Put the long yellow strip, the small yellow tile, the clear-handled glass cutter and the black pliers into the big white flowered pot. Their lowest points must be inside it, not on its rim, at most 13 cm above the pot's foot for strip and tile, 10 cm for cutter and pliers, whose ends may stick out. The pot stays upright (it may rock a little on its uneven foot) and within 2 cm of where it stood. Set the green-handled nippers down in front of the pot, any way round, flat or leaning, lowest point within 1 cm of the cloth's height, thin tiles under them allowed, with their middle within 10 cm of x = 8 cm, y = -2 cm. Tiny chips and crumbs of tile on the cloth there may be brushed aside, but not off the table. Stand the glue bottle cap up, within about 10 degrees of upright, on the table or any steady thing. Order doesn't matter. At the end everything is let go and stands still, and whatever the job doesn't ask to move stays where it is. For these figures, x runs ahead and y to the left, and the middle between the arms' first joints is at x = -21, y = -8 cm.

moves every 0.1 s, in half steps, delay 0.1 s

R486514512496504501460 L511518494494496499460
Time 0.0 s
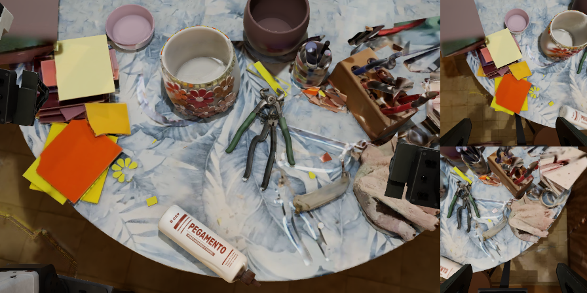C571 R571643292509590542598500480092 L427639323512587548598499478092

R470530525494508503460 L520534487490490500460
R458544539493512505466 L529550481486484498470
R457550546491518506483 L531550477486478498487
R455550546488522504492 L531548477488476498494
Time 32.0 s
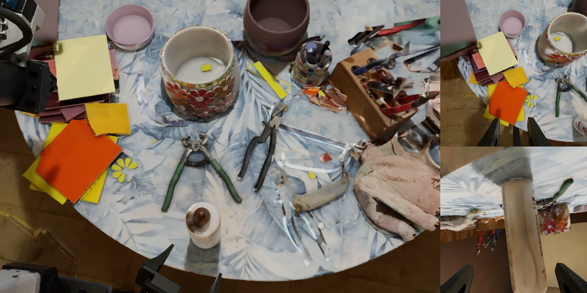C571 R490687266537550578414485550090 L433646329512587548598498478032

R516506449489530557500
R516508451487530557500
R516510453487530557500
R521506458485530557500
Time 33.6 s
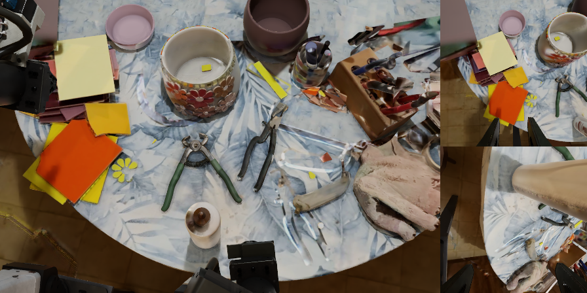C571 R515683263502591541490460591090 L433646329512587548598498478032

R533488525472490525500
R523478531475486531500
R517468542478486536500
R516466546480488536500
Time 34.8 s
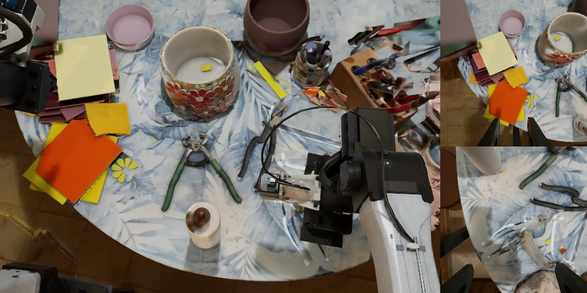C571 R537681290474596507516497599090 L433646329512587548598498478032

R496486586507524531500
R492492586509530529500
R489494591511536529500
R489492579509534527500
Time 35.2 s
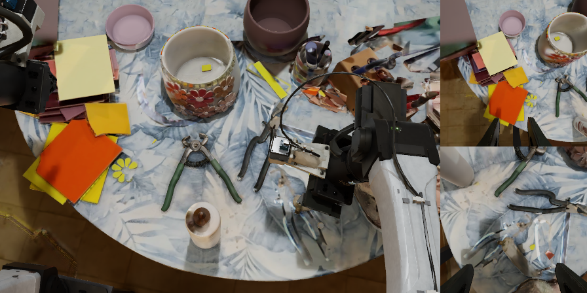C571 R539684303466593512527497596090 L433646329512587548598498478032

R486496577507538527500
R484496586511542527500
R485494571508536525500
R481500566506538525500
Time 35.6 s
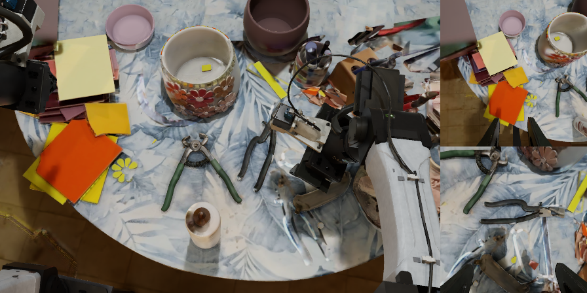C571 R538687316462590523544495590090 L433646329512587548598498478032

R476506575509540527500
R475508555504534524500
R469522546498534527500
R471526556502538526500
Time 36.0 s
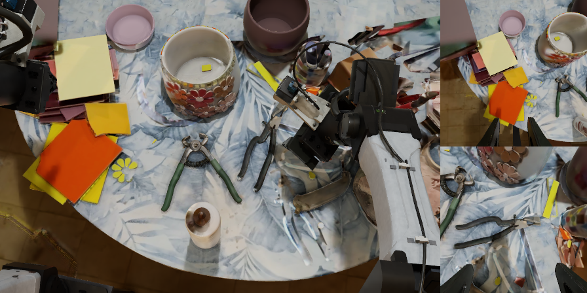C571 R538689328463585538559491580090 L433646329512587548598498478032

R473522545500532522500
R475530543496536523500
R479530556502540522500
R482526548499534518500
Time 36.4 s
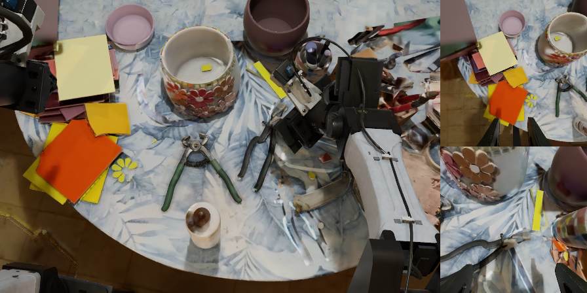C571 R534692339463579549572491569090 L433646329512587548598498478032

R483536543495536519500
R485532553501536518500
R484532551501534518500
R488538536499528516500
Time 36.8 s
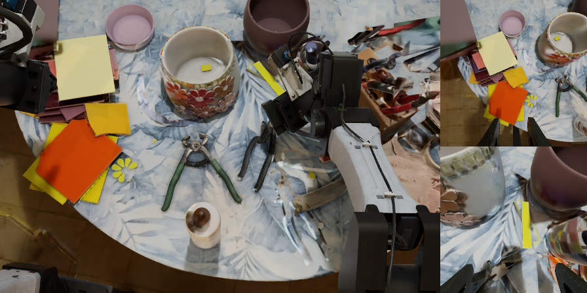C571 R532697348468575557583493555090 L433646329512587548598498478032

R491534530498522514500
R491528522498518512500
R492526515498514511500
R490518514502510510500
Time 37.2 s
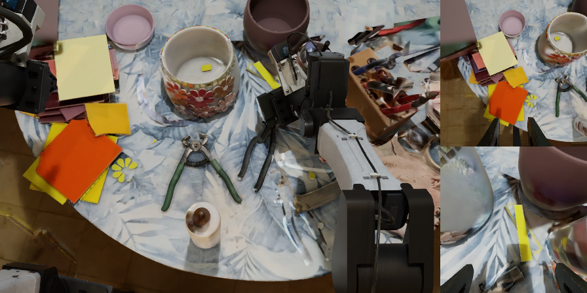C571 R531703353472574561589497546090 L433646329512587548598498478032

R492514513501508508500
R491516510499508508500
R489518508499506508500
R489514510501506508500
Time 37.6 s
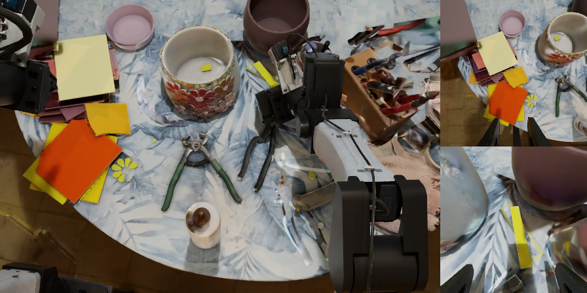C571 R531706355473573563591498542090 L433646329512587548598498478032

R489510508501504506500
R490508504501504506500
R492504503501502506500
R492502501501500506500
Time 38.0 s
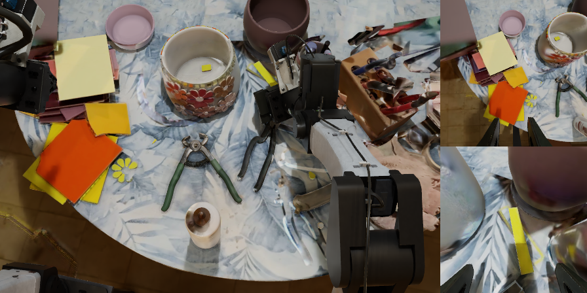C571 R531708357475573564592498539090 L433646329512587548598498478032

R492502499
R492502499
R494502499
R493502497
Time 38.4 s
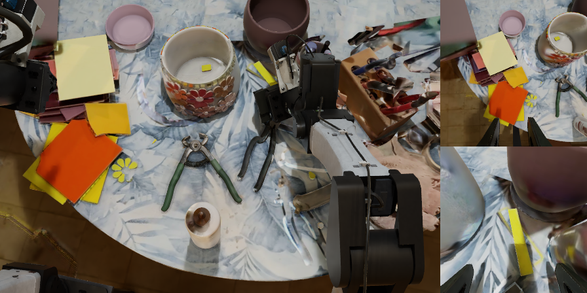C571 R531707357475572564592498539090 L433646329512587548598498478032

R493504497
R493502497
R494500499
hold
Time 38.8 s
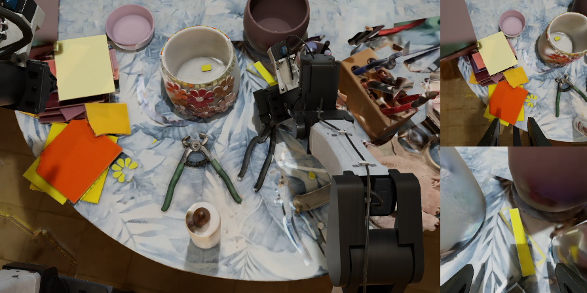C571 R530708357473572564592499539090 L433646329512587548598498478032

hold
hold
hold
hold
R500498500500500500460
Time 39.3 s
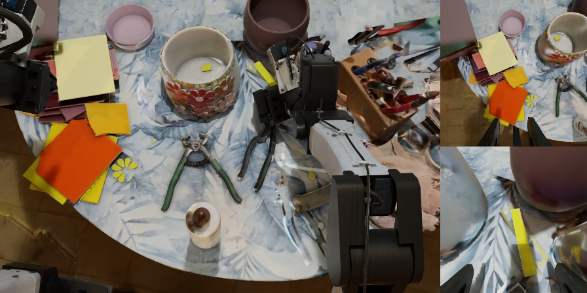C571 R530708357473572564592500539090 L433646329512587548598498478032

R500498500500500500460
R509502515500502500476
R515504530500502500493
R515500532
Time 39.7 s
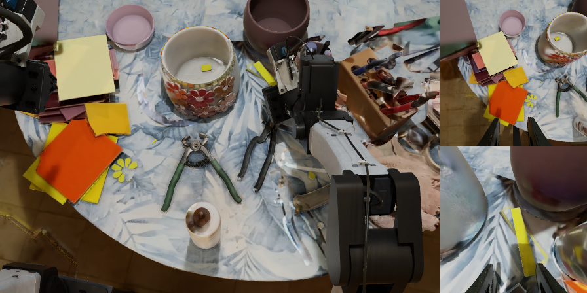C571 R530709357473573563592500539046 L433646329512587548598498478032

R515498532
R515498528
R515504528
R516504524
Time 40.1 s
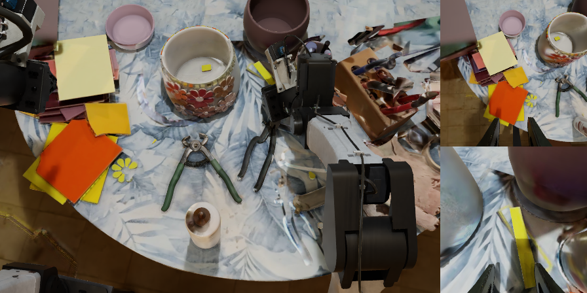C571 R529713359472574562592502540044 L433646329512587548598498478032

R516498522506502499500
R516494522506502499500
R517498519506502499500
R517502517
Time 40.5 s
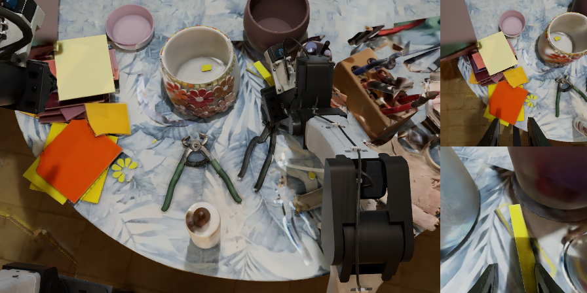C571 R529715360472573562592501540044 L433646329512587548598498478032

R516506513
R518506511
R517506507
R517506507
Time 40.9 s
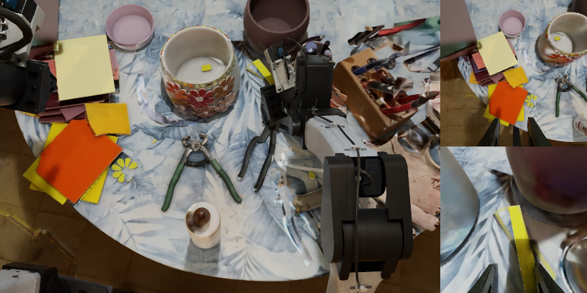C571 R529716361472572563592501540044 L433646329512587548598498478032

R517506507
R517506507
R517506507
R517504507
R515506504
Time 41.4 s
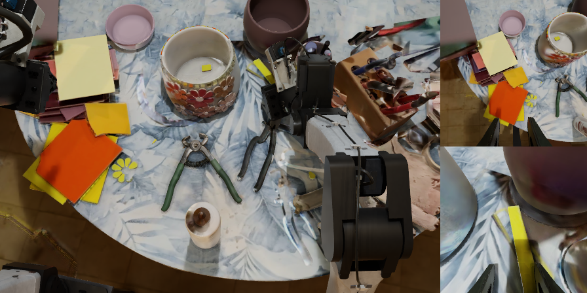C571 R530716361471572564592501540044 L433646329512587548598498478032

R510504500
R508504499
R508504501
R506504499
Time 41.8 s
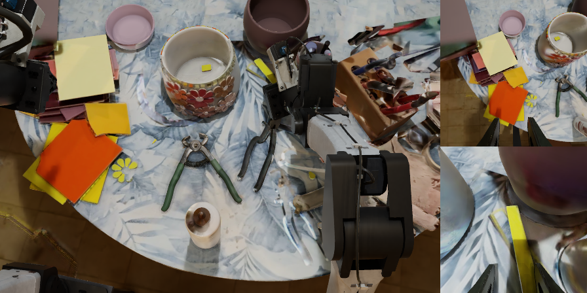C571 R531716362471571564592501540044 L433646329512587548598498478032

R504504499
R502504498
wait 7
R502502498500500500495
R502502500500500500495
R500502498498500500490
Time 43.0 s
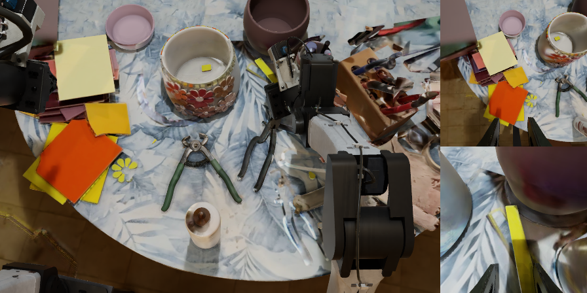C571 R531716362472571564592501540041 L433646329512587548598498478032

R498502498498500500490
R493502497498498502490
R491502497500498502490
R491502497498498502490
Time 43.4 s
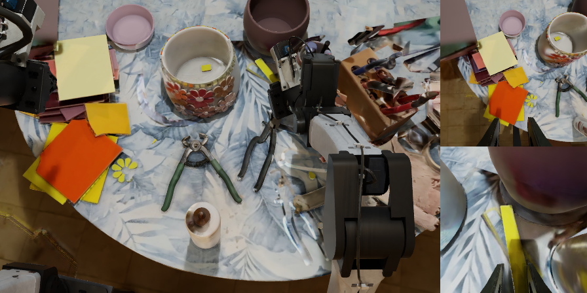C571 R533716362474572565592499538026 L433646329512587548598498478032

R489502496498498502490
R491502497498498502490
R491502497498498502491
R493504495498498500494
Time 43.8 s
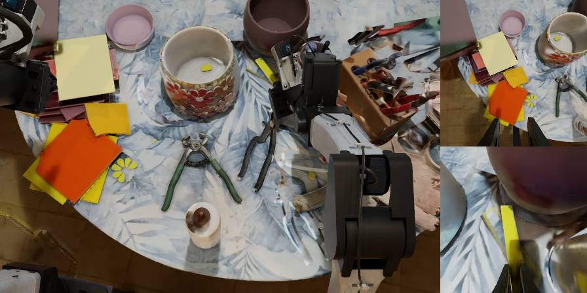C571 R533715362473571565592500538012 L433646329512587548598498478032

R495504497498500500495
R497506496498500500495
R498504498
R498504498
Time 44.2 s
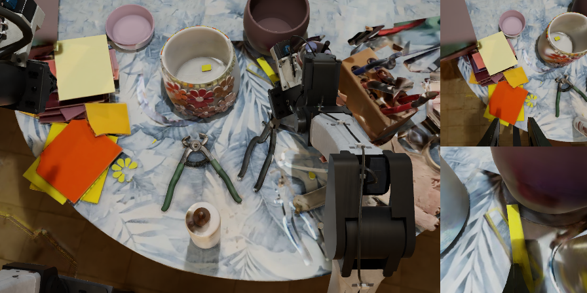C571 R532716362472572564592501539000 L433646329512587548598498478032

R498504498
R498504498
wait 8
R498492498500500500540
R498482498500500500540
R504478497500504500534
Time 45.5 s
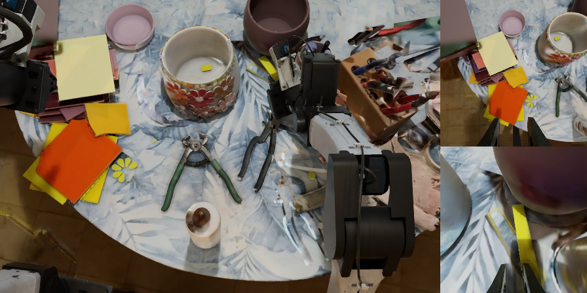C571 R531716362471572564592501540030 L433646329512587548598498478032

R514474502500510498515
R517474503502510498507
R519474505502510500500
R519474503502510500500
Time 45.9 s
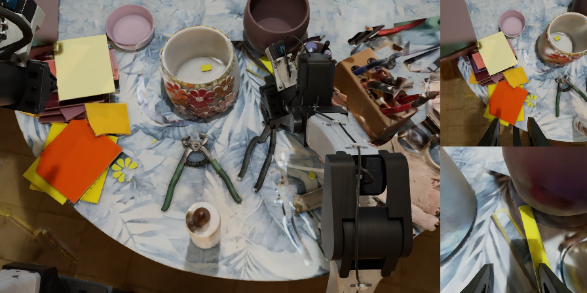C571 R530716362471572563592501540054 L433646329512587548598498478032

R517474503502510500500
R517474503502508500500
R519474503502508500500
R519474503502508500500
